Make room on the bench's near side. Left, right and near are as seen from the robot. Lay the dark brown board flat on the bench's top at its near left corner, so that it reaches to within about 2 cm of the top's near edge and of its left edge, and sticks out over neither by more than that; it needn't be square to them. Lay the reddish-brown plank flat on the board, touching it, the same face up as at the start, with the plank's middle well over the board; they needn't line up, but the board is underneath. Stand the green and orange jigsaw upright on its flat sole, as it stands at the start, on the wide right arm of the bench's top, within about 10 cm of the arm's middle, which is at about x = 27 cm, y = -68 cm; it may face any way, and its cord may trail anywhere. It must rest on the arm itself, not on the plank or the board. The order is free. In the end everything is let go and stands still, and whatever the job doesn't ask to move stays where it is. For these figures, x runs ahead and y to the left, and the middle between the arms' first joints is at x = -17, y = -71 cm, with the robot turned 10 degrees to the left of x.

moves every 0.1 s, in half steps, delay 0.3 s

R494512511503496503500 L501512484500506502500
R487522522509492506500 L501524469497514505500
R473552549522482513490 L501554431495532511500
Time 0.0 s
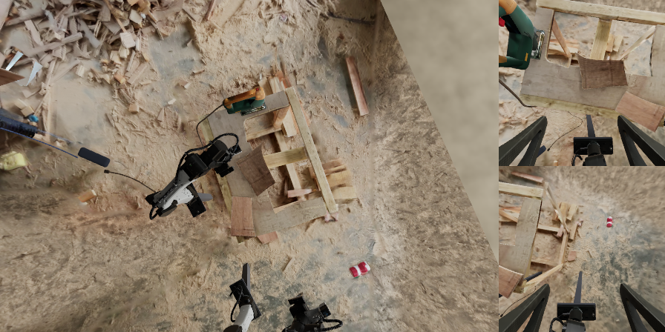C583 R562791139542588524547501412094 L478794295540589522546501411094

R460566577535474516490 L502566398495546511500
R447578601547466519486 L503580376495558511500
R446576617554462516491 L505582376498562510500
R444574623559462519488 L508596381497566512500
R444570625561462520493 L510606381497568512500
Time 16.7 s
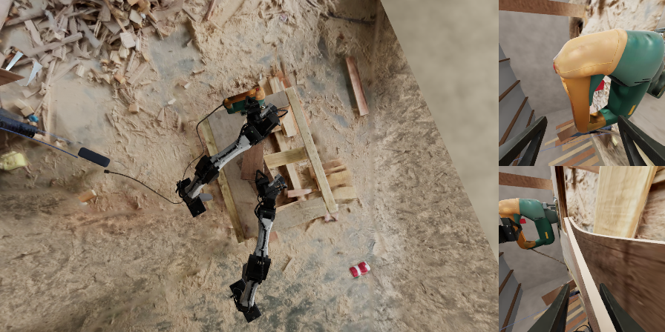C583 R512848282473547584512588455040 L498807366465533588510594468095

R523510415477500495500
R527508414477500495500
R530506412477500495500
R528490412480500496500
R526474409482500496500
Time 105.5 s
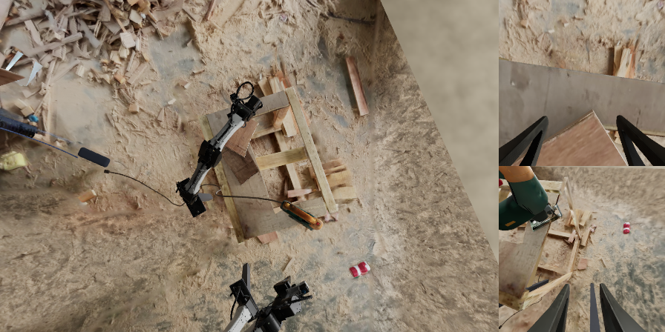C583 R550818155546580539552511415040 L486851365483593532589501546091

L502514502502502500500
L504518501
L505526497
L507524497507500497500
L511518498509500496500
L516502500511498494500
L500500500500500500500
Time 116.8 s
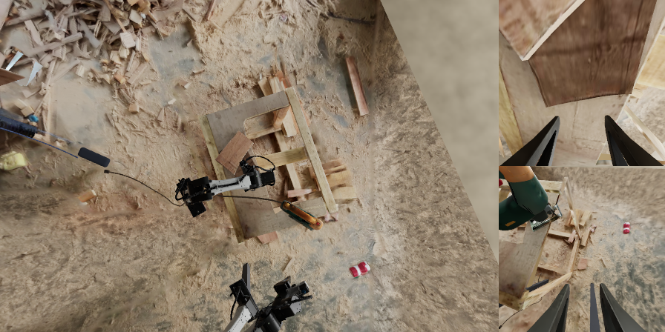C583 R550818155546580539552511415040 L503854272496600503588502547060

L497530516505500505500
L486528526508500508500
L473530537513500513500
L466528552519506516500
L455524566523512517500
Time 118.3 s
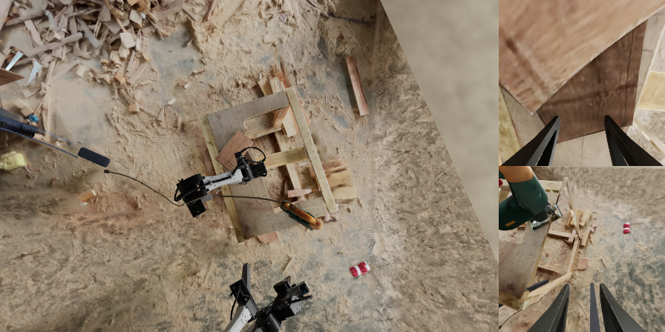C583 R550818155546580539552511415040 L494856287498599513593497536060

L437524580512510519500
L425528598514510521500
L428526593514508521500
L438530578514506521500
L439530575513508523500
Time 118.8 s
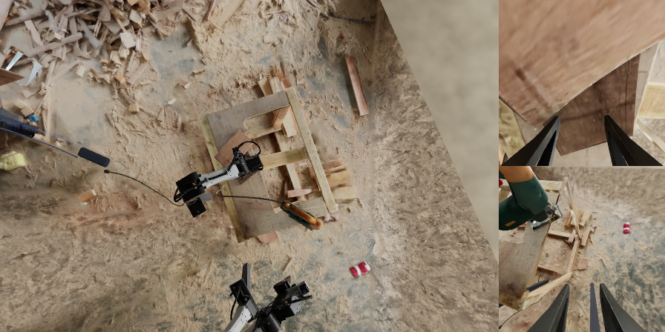C583 R550818155546580539552511415040 L490856292500599513594496533060

L439528573514504521500
L445522562513504523500
L449526556513502523500
L451520555513500523500
L447520564513500523500
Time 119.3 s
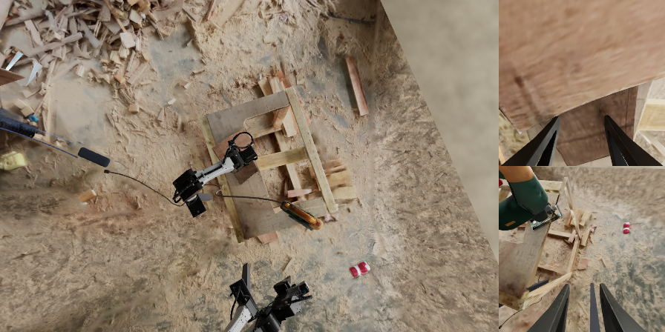C583 R550818155546580539552511415040 L485856300500599513595495532059

L447518564514500521500
L455522554510500519500
L469526540507502516500
L477524532505504513500
L479522530505502513500
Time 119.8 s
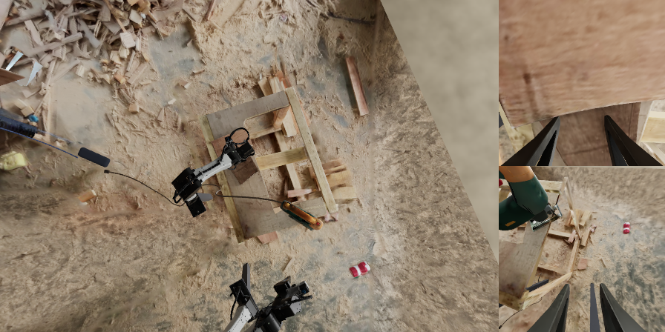C583 R550818155546580539552511415040 L480856306497599516594498534059

L478522528505502513500
L478518528505500513500
L500500500500500500500
hold
hold
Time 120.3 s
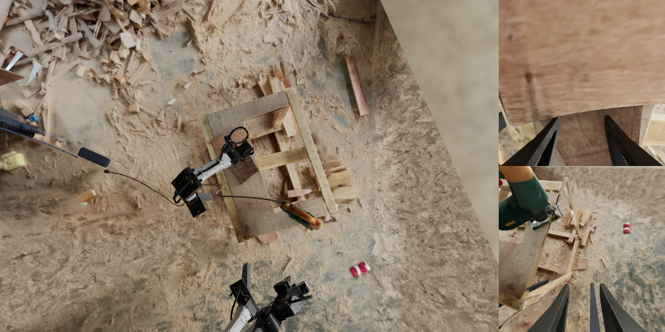C583 R550818155546580539552511415040 L480855306497599517594498533059

L497502505
L497502505
L499502504
L499502504
L499502504
L499500506
L499500506
L499502506
L499502504
L499502504
L499502504
L497502505
L499500506
L499502504
hold
hold
L499502504
L499500504
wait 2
L500486500
L502470498
L501448504
L498424510498500500500
L490432547492500498494
L477452575486500499494
L461480604477502503490
L459506612470506508493
L464520609466512507490
L465518605464514504493
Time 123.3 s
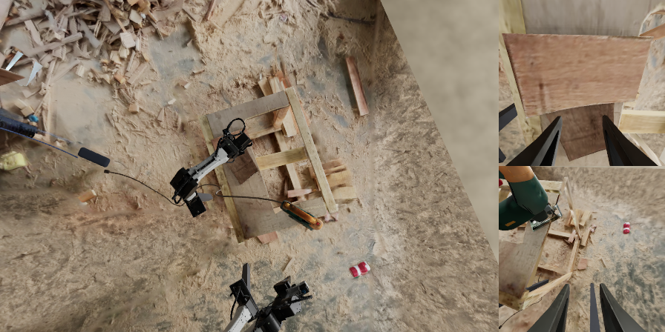C583 R550818155546580539552511415040 L480844316501599517593492536053

L469516585469514503492
L471520565471514504495
L478536528472514504500
L484548507474512505500
L488556489479510504500
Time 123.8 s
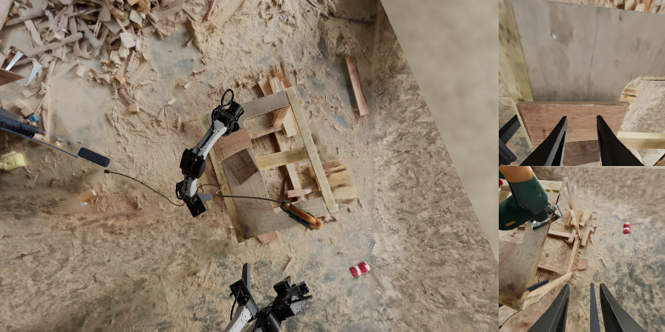C583 R550818155546580539552511415040 L474845343502600506592496539038

L494556489485508503500
L494548490489506504500
L495546495491504502500
L500536502494504501500
L500530502494504501500
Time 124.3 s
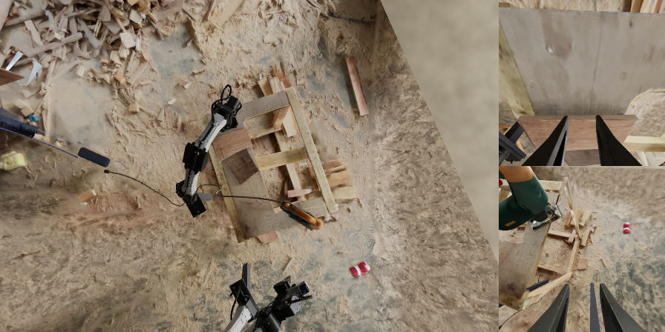C583 R550818155546580539552511415040 L471851344500600497594501535037

L500526502494504501500
L498528502494504501500
L498526502494504501500
L498526502494504501500
L498526500493504503500
L498526500493504503500
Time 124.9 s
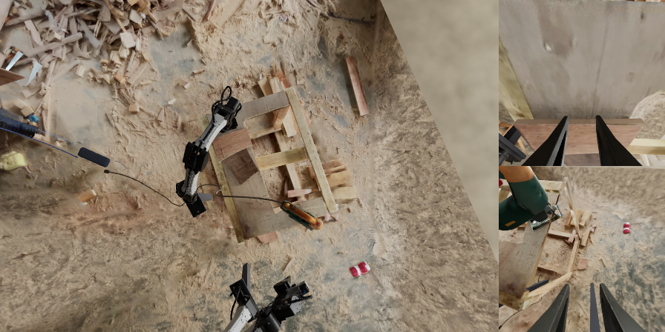C583 R550818155546580539552511415040 L472852344500600497594501535037

L498526500493504503500
L498526500494504501500
L498526500494504501500
L498526500494504501500
L498524500493502503500
L496526499493502503500
L496524499493502503500
L496522499493502503500
L496522499494502501500
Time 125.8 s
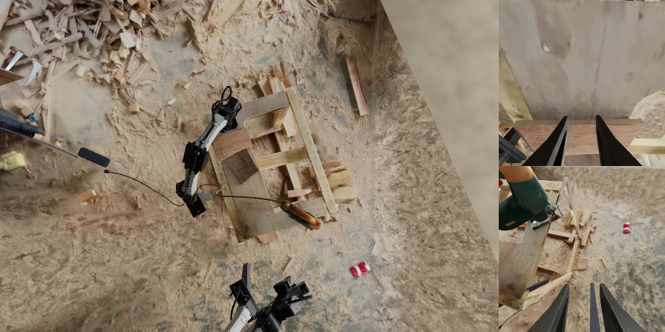C583 R550818155546580539552511415040 L472852344501600497594500535037

L496522499493502503500
L496522499493502503500
L496522499493502503500
L496522499494502501500
L496520499494502501500
L498516500
L496514501
L496512501
L497514497
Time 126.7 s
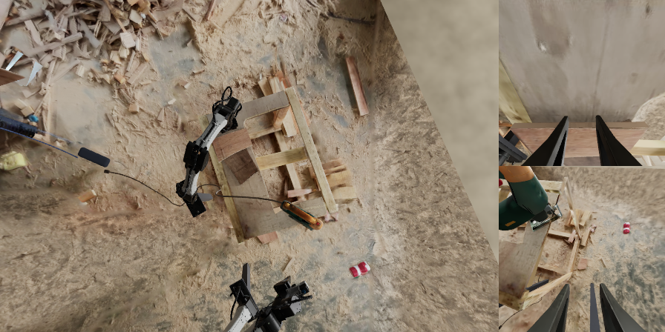C583 R550818155546580539552511415040 L472854344500600495594501534037

L497514495
L499516487
L502516482
L508510475
L512498472
L519488471
L522484464
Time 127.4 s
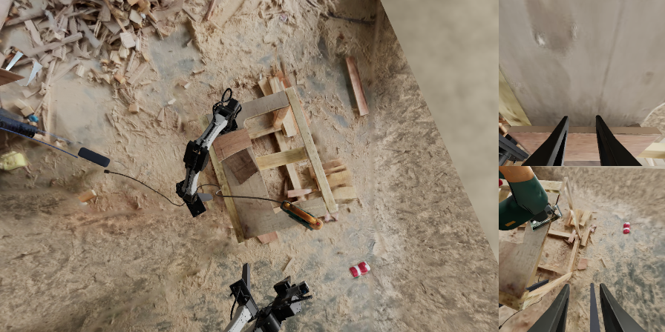C583 R550818155546580539552511415040 L471857342499600492594504534037

L524484458
L522482456
L519482459
L518482463
L514482472
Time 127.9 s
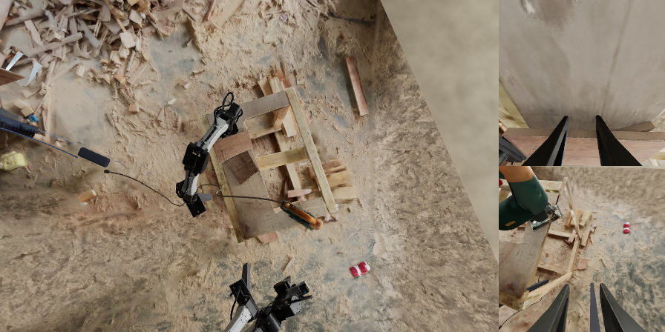C583 R550818155546580539552511415040 L472858337499600493594504533037

L512482482
L511482488
L508482490
L508482490
L508482490
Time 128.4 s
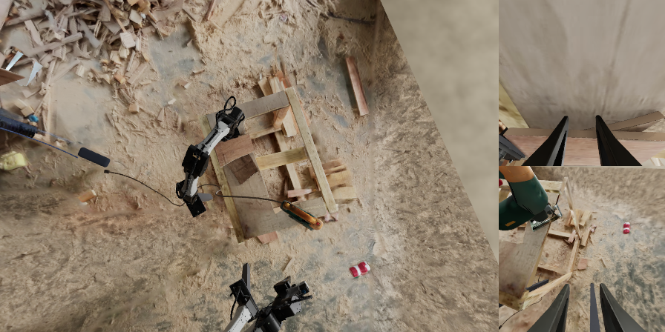C583 R550818155546580539552511415040 L473858333498600493594504533037

L508482490
L508482490
L508482490
L508484493
L505490497
L500496498
hold
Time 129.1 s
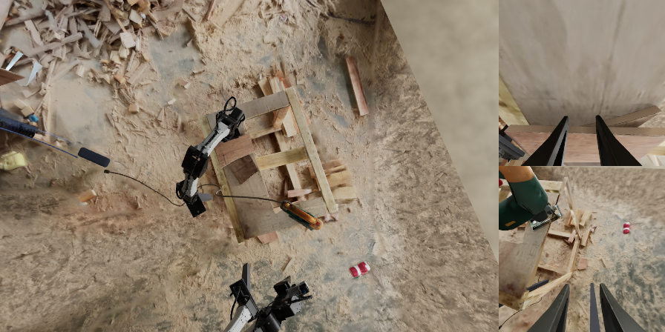C583 R550818155546580539552511415040 L475856332500600494594502534037

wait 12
L500494498
L498490498
L502490492
L503492486
L507494479
L506500471
L505506466
L505510466
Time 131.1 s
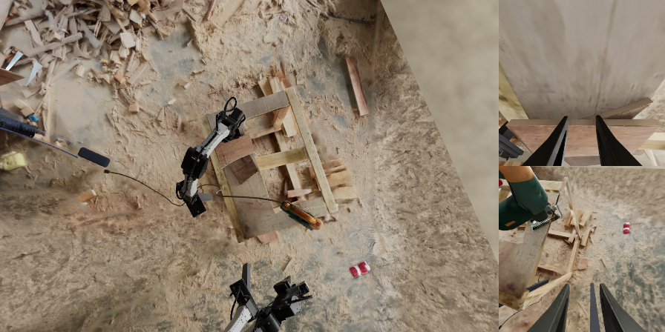C583 R550818155546580539552511415040 L476854331501600495594501534037

L505510477
L503510484
L501510494
L500510500
L498486508
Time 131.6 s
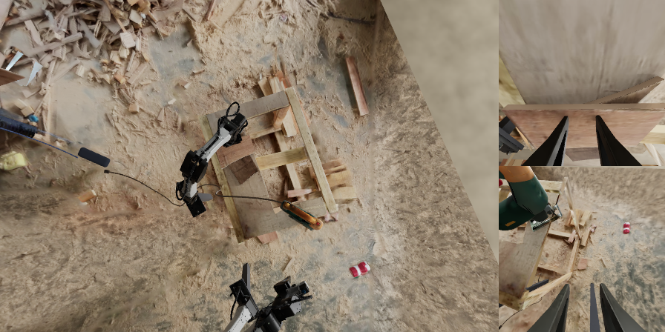C583 R550818155546580539552511415040 L477854324500600493594502533037

L497462512
L507446497505500503500
L514434485506498501500
L530454439507494504506
L543476405507492506506
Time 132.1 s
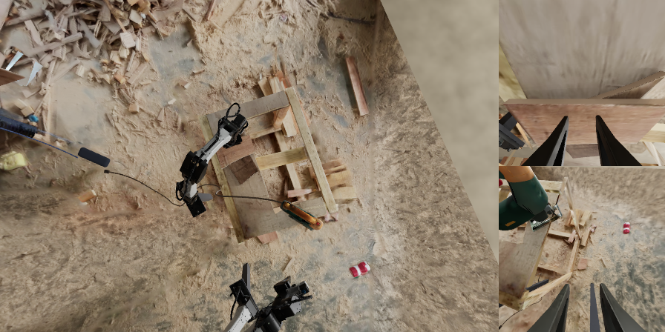C583 R550818155546580539552511415040 L478852323500600492594502534037

L550496382508488508509
L549512378508484510506
L549518390512478511508
L551516401516476510505
L556514406521476507508
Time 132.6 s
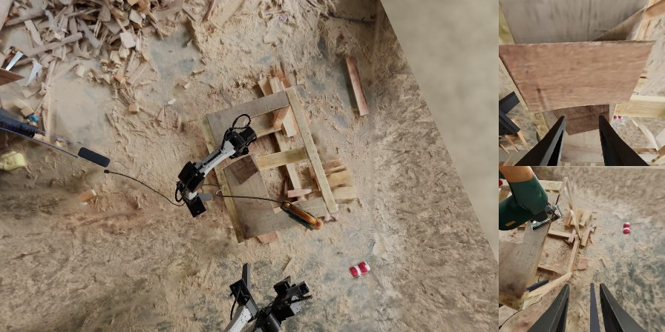C583 R550818155546580539552511415040 L488843302500600494594501533047

L557514408521476505506
L546520428521476505505
L539528451520476504500
L528542484518480502500
L522558503516484503500
